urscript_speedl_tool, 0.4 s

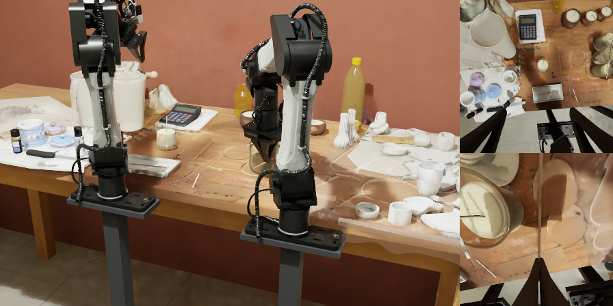R 96 526 1234, 5 99 10, 77 2 -64, 2. L -272 302 1391, 22 87 43, 90 -1 -43, 94. Camera 602, 0 38 92, 100 0 0

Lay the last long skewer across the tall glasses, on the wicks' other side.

speedl(in_tool([0.091, -0.048, -0.043, 0.00, -0.01, -0.01]), a=5) # right
rq_move(255) # right
speedl(in_tool([0.000, 0.000, 0.000, 0.00, 0.00, 0.00]), a=5) # left
rq_move(0) # left
